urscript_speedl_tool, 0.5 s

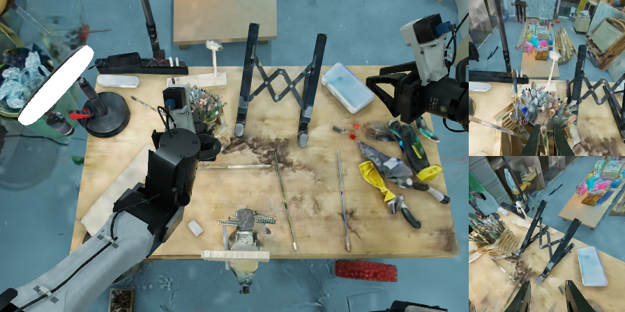R 243 561 361, -60 50 62, 78 19 60, 36. L -76 646 337, 10 37 93, 99 -13 -5, 15. Camera 816, 0 93 37, 100 0 0

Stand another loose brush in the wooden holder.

speedl(in_tool([0.000, 0.000, 0.000, 0.00, 0.00, 0.00]), a=5) # right
rq_move(155) # right
speedl(in_tool([0.032, 0.013, -0.092, -0.02, -0.05, 0.05]), a=5) # left
rq_move(215) # left
